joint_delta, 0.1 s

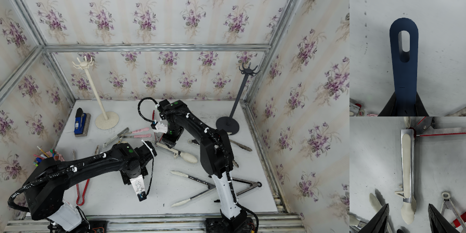R joints 32 126 114 -77 -2 -30, 361 -69 109, 1 4 -100, 88 -47 -1, 54. L joints -51 93 63 -58 -5 105, 191 96 75, 9 4 -99, -41 91 0, 20. Camera -136 -58 891, 65 -2 -76, -2 -100 2

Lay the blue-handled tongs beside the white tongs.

R500500500500500500501 L480504520492498544480
